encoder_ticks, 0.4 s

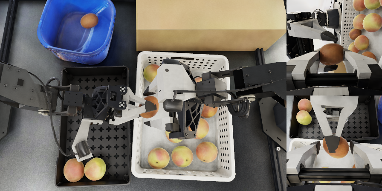R joints 1 -8 35 0 19 0, -7 -26 181, -2 71 -71, 100 2 0, 60. L joints 0 4 43 1 -31 89, -11 -25 181, -3 -97 -26, 0 26 -97, 41. Camera -127 -1 691, 28 -3 -96, -1 -100 2
2057,1952,2442,2046,2267,2046,60,2043,2094,2541,2064,1693,3064,41

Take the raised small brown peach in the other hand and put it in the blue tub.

2051,1911,2479,2048,2271,2042,60,2050,2036,2602,2059,1703,3081,33
